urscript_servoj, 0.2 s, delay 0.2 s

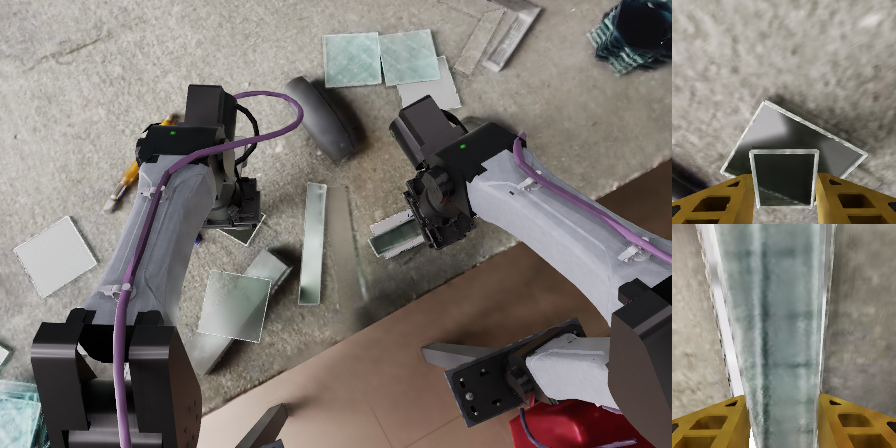R joints 9 91 53 -52 -1 97, 247 -184 32, -2 1 -100, -100 -5 2, 29. L joints -23 121 90 -61 -1 -4, 356 79 28, -3 2 -100, -33 -94 -1, 27. Camera 149 -1 755, 19 -7 -98, -36 -93 0
servoj([0.1654, 1.5860, 0.9192, -0.9161, -0.0127, 1.6890]) # right
rq_move(176) # right
servoj([-0.4002, 2.1056, 1.5675, -1.0676, -0.0093, -0.0652]) # left
rq_move(182) # left

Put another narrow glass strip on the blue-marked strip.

servoj([0.1638, 1.5759, 0.9128, -0.9124, 0.0003, 1.6850]) # right
rq_move(255) # right
servoj([-0.3989, 2.0842, 1.5517, -1.0500, 0.0008, -0.0821]) # left
rq_move(255) # left
